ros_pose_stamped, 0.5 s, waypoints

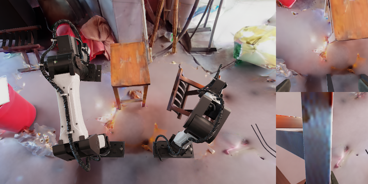R 277 -433 -14, 32 -54 -78, -42 -82 40, 19. L 271 221 243, 45 1 -89, -2 -100 -1, 94. Camera -108 -1 821, 45 1 -89, 1 -100 0
right_pose: {position: {x: 0.2772, y: -0.4332, z: -0.0141}, orientation: {x: 0.928, y: -0.166, z: 0.216, w: 0.253}}
right_gripper: {position: 0.0194}
left_pose: {position: {x: 0.2712, y: 0.2214, z: 0.2431}, orientation: {x: -0.973, y: 0.009, z: -0.230, w: 0.005}}
left_gripper: {position: 0.0940}

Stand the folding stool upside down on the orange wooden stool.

right_pose: {position: {x: 0.2984, y: -0.4352, z: 0.0109}, orientation: {x: 0.916, y: -0.149, z: 0.254, w: 0.272}}
right_gripper: {position: 0.0000}
left_pose: {position: {x: 0.2711, y: 0.2214, z: 0.2432}, orientation: {x: -0.973, y: 0.009, z: -0.230, w: 0.005}}
